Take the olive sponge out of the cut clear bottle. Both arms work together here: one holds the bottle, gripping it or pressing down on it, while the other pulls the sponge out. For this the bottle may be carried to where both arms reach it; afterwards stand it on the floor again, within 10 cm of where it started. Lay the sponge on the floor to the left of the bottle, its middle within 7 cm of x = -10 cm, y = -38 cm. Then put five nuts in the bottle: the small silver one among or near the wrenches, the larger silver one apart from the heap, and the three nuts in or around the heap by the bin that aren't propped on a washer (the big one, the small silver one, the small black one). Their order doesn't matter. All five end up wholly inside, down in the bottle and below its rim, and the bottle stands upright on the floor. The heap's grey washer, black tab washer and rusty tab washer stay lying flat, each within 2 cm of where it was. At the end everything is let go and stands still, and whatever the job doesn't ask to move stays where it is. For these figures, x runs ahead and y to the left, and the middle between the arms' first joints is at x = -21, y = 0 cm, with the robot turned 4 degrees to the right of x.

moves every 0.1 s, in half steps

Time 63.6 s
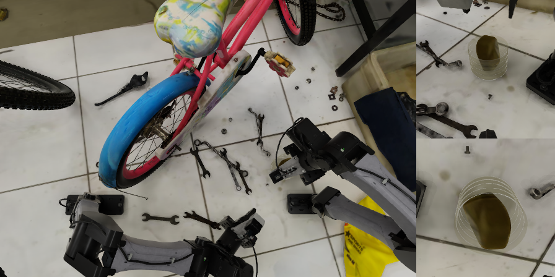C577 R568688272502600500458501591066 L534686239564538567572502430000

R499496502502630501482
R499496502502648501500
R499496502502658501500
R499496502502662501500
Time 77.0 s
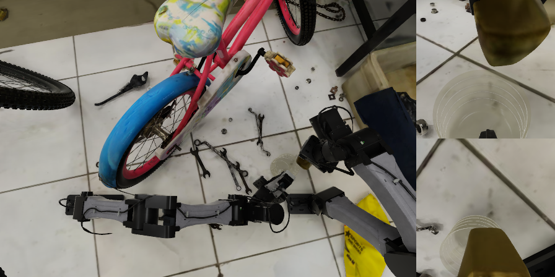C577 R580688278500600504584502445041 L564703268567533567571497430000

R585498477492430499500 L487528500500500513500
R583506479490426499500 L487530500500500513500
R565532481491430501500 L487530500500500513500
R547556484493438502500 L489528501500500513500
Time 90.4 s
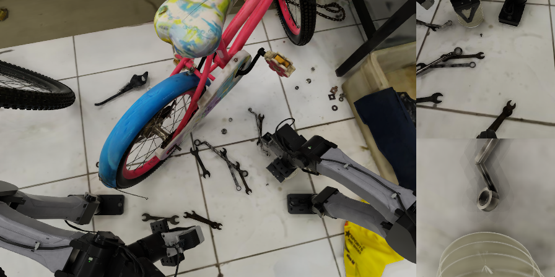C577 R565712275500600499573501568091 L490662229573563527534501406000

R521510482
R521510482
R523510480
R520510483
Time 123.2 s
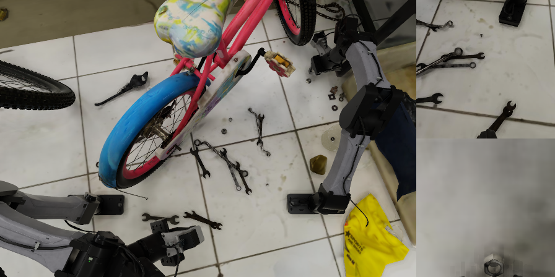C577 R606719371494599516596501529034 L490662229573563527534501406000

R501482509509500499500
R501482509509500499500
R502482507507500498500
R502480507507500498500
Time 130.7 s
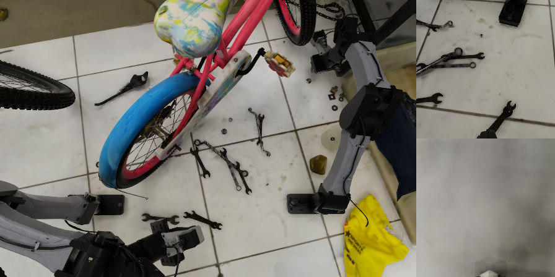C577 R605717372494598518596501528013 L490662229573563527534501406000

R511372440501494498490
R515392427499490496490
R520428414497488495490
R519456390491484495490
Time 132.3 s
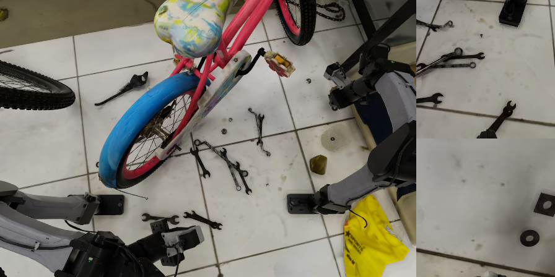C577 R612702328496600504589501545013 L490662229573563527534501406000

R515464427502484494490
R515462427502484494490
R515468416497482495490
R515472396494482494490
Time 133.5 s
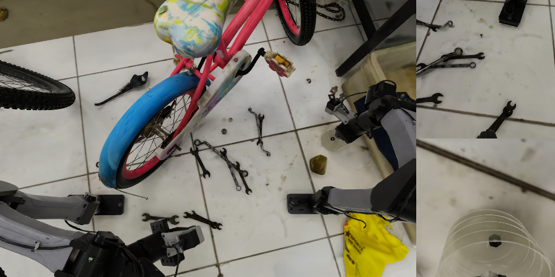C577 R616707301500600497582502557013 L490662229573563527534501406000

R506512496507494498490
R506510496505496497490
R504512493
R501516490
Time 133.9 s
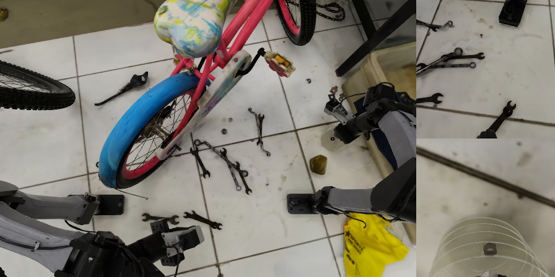C577 R616709302501600500582500557013 L490662229573563527534501406000

R502516488
R502518488
R502518488
R502512488
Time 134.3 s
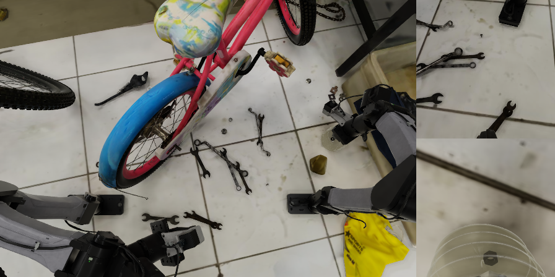C577 R616712302501600500582499557013 L490662229573563527534501406000

R502506488
R502500488
R501500485
R501500485
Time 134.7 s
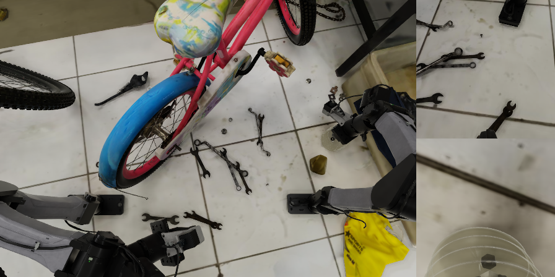C577 R617712302501600501582499557013 L490662229573563527534501406000

R499500485
R499500483
R499500483
R499500483
R499500485
R501500485
R500498487
R501496490
R502498488
R501496490
R499496489
R499496489
R499496489
R499498489
R499496489
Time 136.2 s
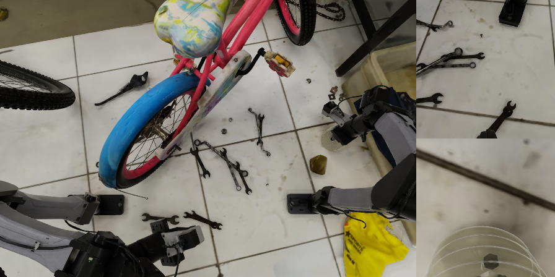C577 R616713301501600500582500558013 L490662229573563527534501406000

R501496492
R501496492
R501494492
R501494492
R501494492
R501494492
R501494492500498500514
R501494492500498500508
R501494492500498500506
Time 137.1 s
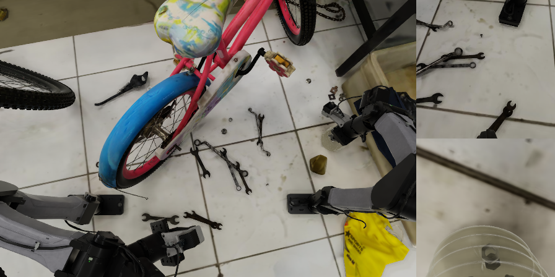C577 R617713301501600500582500558022 L490662229573563527534501406000

R500494494
R500494494
R500494494
R500494494
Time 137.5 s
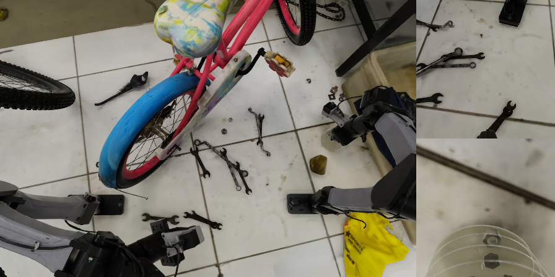C577 R617713301501600500581500558021 L490662229573563527534501406000

R494448494
R487400496502498501500
R458400501508494507500
R430418507515492511500
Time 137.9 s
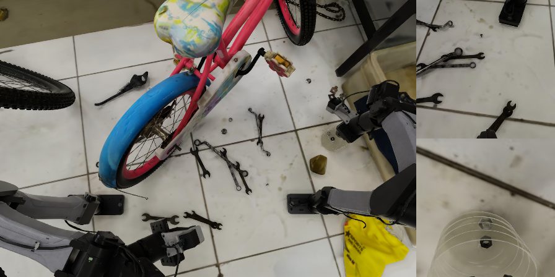C577 R616703303502600504580496560021 L490662229573563527534501406000

R402458497514490521500
R419480490506496521500
R418492492507498523500
R410496498511498525500
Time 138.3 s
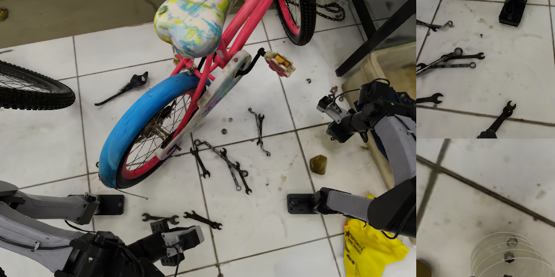C577 R604701303495600508576499565021 L490662229573563527534501406000

R396498504517496526500
R416492512518498523500
R417492521522500524500
R413492528524500525500
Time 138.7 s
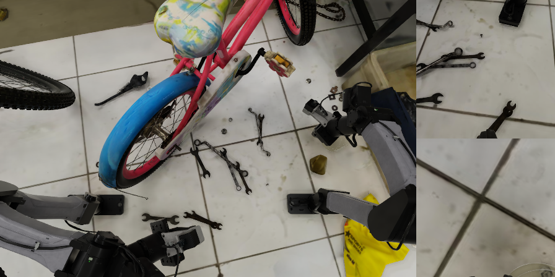C577 R592703302486598511573503569021 L490662229573563527534501406000

R401494526525498527500
R416488525524500525500
R417486529525502525500
R410486531525500525500
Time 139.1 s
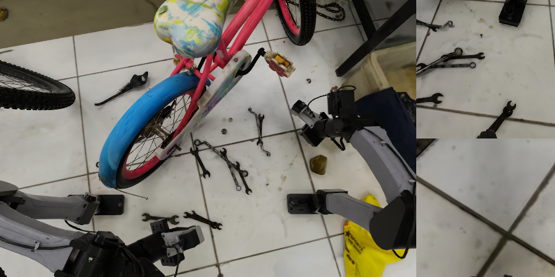C577 R580705304478596517570503572021 L490662229573563527534501406000

R397488531527496528500
R415486529523498526500
R416484531525500527500
R409482533526500530500
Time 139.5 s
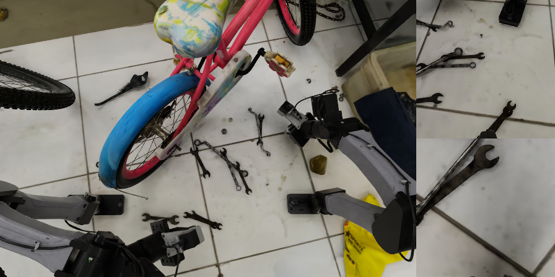C577 R569706305471593523567502575021 L490662229573563527534501406000

R395482533528496530500
R412478532525498527500
R412478536524498529500
R407482535524498531500
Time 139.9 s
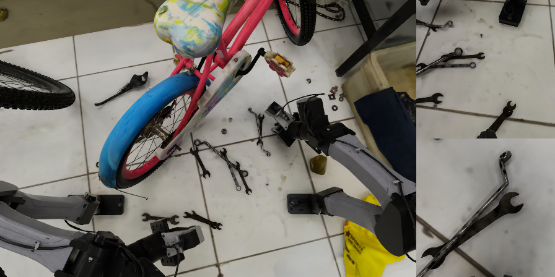C577 R557706308462587531563500577020 L490662229573563527534501406000

R397490531524494531500
R410490525520494528500
R420484531518496527500
R427478531518498527500
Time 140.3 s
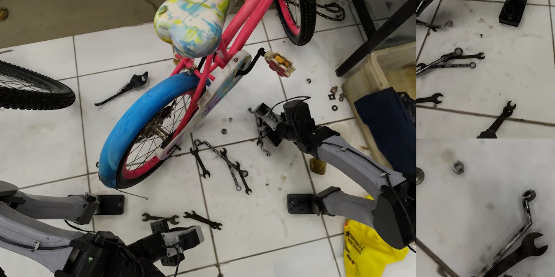C577 R546708310455582535560500580020 L490662229573563527534501406000

R430478528517498525500
R436480521516498522500
R446482518514498521500
R454482519513498519500
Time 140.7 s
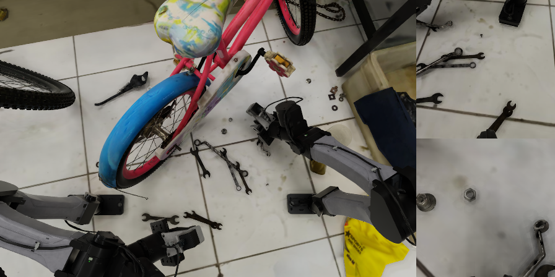C577 R539708311450578538559499581020 L490662229573563527534501406000

R459484516511500516500
R459482516510498516500
R460482514510498516500
R463484515510500514500
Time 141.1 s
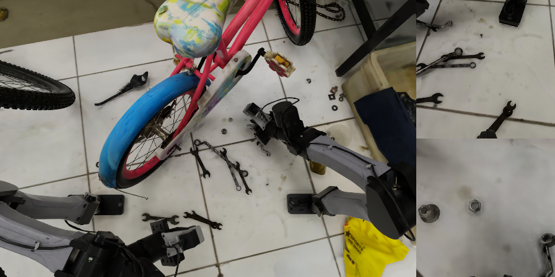C577 R536709312447576538558499582020 L490662229573563527534501406000

R466482514510500514500
R473480512508500513500
R479482512507502511500
R482484509505502510500
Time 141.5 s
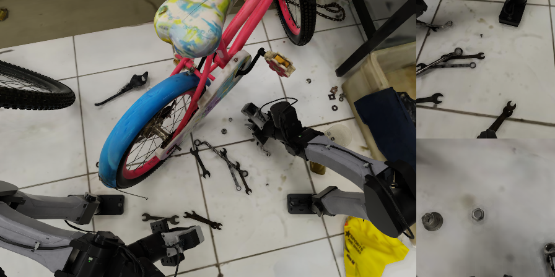C577 R534708312446574539557499582020 L490662229573563527534501406000

R482484509505502510500
R482484509505500510500
R484484510506500508500
R482486509506500508500
R483486507506500508500
R482484509506500508500
R484484510506500508500
R484484510506500508500
R484484510506500508500
R482484509506500508500
R482484509506500508500
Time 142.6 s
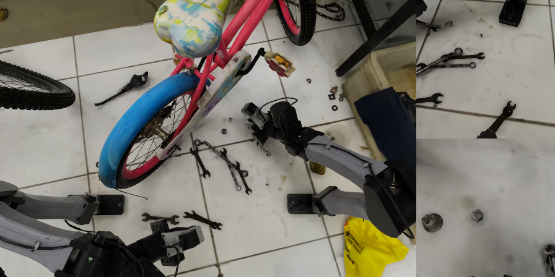C577 R534708312445574540558499582020 L490662229573563527534501406000

R485486508506500508500
R487488508504500508500
R487488506504500508500
R487490506504500508500
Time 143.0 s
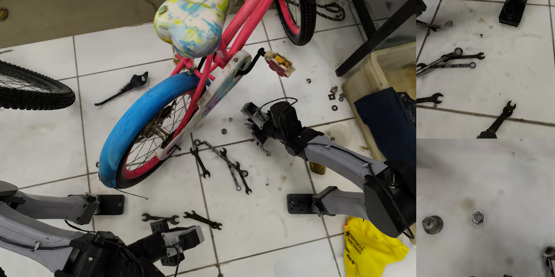C577 R534708313445573540558498582020 L490662229573563527534501406000

R487490506504500508500
R488490504504500508500
R488490504502500507500
R489490503502500507500
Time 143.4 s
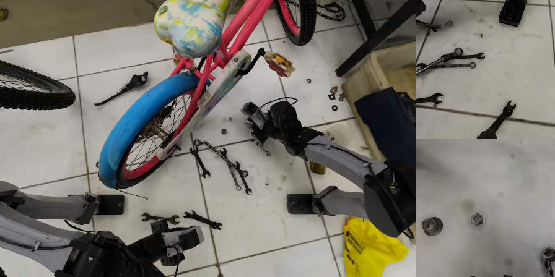C577 R533708313445573540558498582020 L490662229573563527534501406000

R489490503502500507500
R489490503502500507500
R489490503502500507500
R471498512502502507512
R453508516503504505512
R439514524503506505507
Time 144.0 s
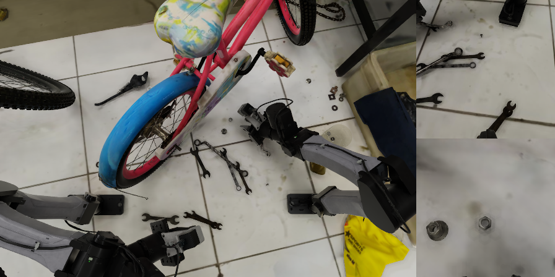C577 R530711312444574538557501582032 L490662229573563527534501406000

R435506538505508504500
R444502549510510508500
R456504551512508508500
R472506541511508506500
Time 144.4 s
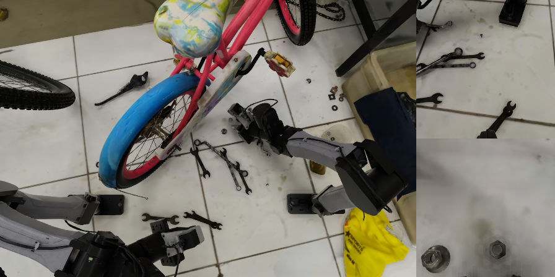C577 R523717314445574538558501581032 L490662229573563527534501406000

R478500535511506506500
R477490532511504506500
R477484532512504508500
R480486529511502506500
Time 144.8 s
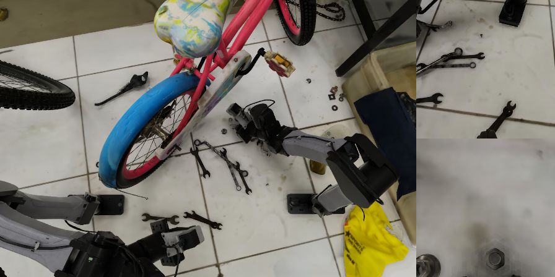C577 R522720316445574540559501580032 L490662229573563527534501406000

R481488527509502505500
R481488525509502505500
R482492523507502504500
R485496520506502502500
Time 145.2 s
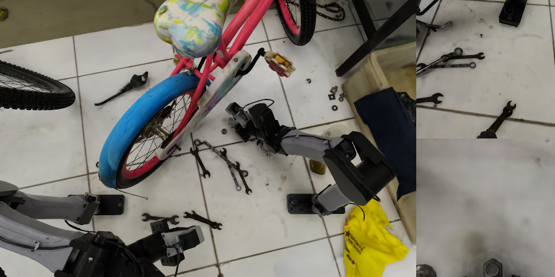C577 R521720317444572541559500580032 L490662229573563527534501406000

R485502520
R486508518
R489508515
R495514509
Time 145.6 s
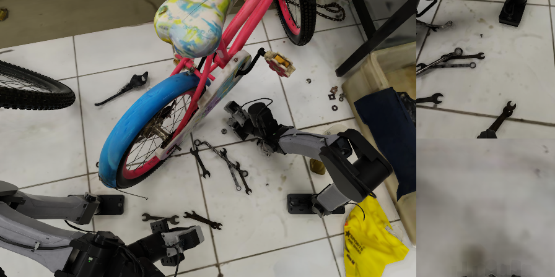C577 R519720319443570542559500580032 L490662229573563527534501406000

R498518506
R499518504
R501518503
R504518501
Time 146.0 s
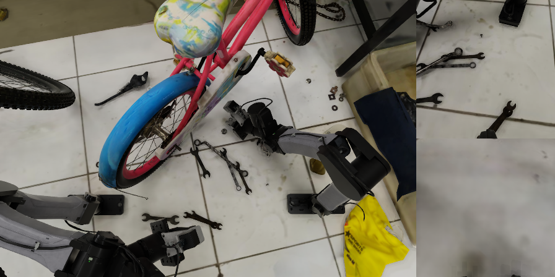C577 R519720320442569543559500580032 L490662229573563527534501406000

R504518499497502495500
R504518499497502495500
R504518499497502495500
R505518497496502494500
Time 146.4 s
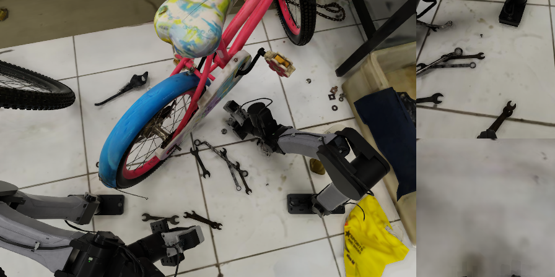C577 R518720320442568544559500580032 L490662229573563527534501406000

R505518497496502494500
R505518497496502492500
R507518498496502492500
R507518498496502492500
R505518497496502494500
R505518497496502494500
R505518497496502494500
R505518497496502492500
R507518498496502492500
R505518497496502492500
R505518497496502492500
R505518497496502492500
R505518497496502494500
R505518497496502494500
R508518496496500494500
R508518496496500492500
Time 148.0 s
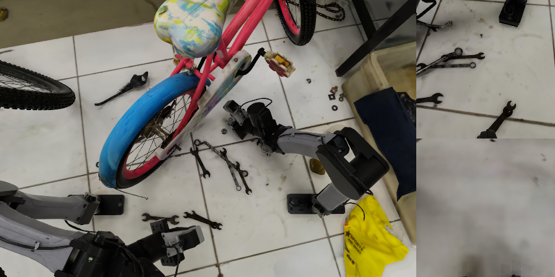C577 R518720320441568544560500580032 L490662229573563527534501406000

R508518496496500492500
R511516493496500492500
R516516490496500492500
R516516490496500492500
R514516490496500492500
R514516490496500492500
R514516490496500492500
R516516490496500492500
R516516490496500492500
R514516490496500494500
R514516490496500494500
R514516490496500492500
R514516490496500492500
R514516490496500494500
R514516490496500494500
R514516490496500492500
R514516490496500492500
R514516490496500492500
R514516490496500494500
R514516490496500494500
R514516490496500494500
R514516490496500494500
R514516490496500494500
R512516489496500494500
R512516489496500492500
R510514489496500494500
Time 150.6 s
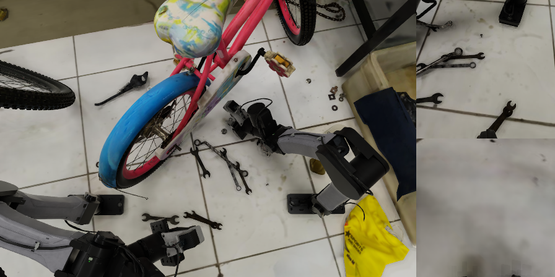C577 R518720320441568544560500580032 L490662229573563527534501406000

R512514489496500494468
R511514491496500494468
R513514494496502492487
R511512493496500492488
R511512493496500492488
R511512493496502492490
R511512493496502492490
R513512494496502492490
R514512496496502492490
R512512496496502492490
R513512494496502492490
R513512494496502492490
R513514494496502492490
R513512494496502492490
R513512494496502492490
R512512496496502492490
R512512496496502492490
R512512496496502492490
R513512494496502492490
R513512494496502492490
R530472480496502492490
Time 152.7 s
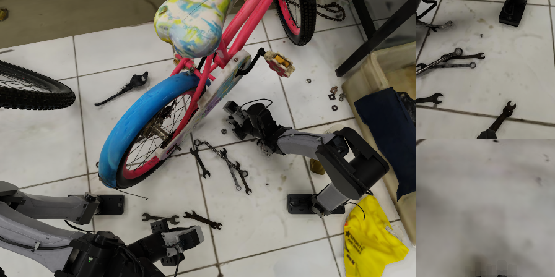C577 R518720319441568544559500580013 L490662229573563527534501406000

R547432467496502492490
R561394457496500494490
R555360466
R556368485503502503490
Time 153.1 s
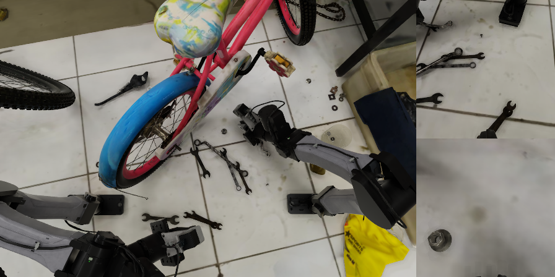C577 R529709312447574541561500579013 L490662229573563527534501406000

R564402485498504499490
R568432486493504496490
R568446491489504494490
R566442497492504498490
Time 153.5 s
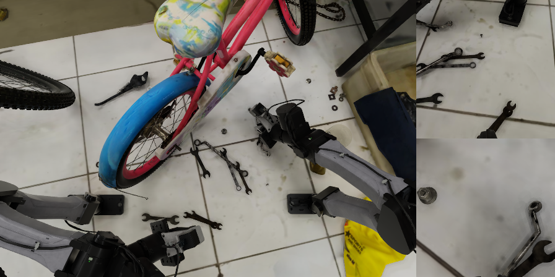C577 R544705307458583537567501574013 L490662229573563527534501406000

R565438502494504500490
R535436509
R535436509503498505490
R539438511501498504490
